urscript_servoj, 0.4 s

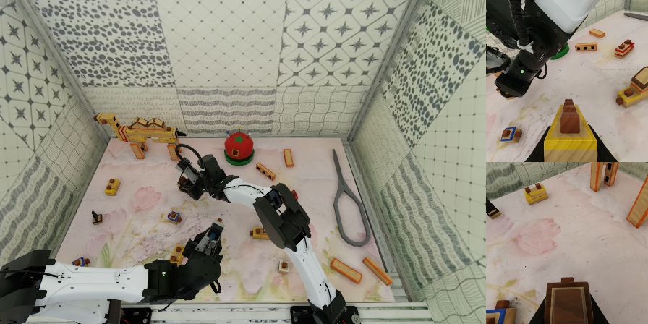R joints 41 132 97 2 -23 -7, 427 153 76, 31 80 -52, 89 -43 -13, 31. L joints -79 76 39 -1 -57 -16, 200 21 157, 90 -26 -36, -37 -88 -28, 31. Camera -107 -68 869, 63 0 -77, -1 -100 0
servoj([0.7239, 2.3106, 1.6998, 0.0279, -0.4024, -0.1197]) # right
rq_move(169) # right
servoj([-1.3813, 1.3340, 0.6770, -0.0223, -0.9942, -0.2798]) # left
rq_move(169) # left

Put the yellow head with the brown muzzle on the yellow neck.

servoj([0.6758, 2.0698, 1.4715, 0.0366, -0.5558, -0.0627]) # right
rq_move(255) # right
servoj([-1.3794, 1.3398, 0.6874, -0.0344, -0.9936, -0.2822]) # left
rq_move(255) # left
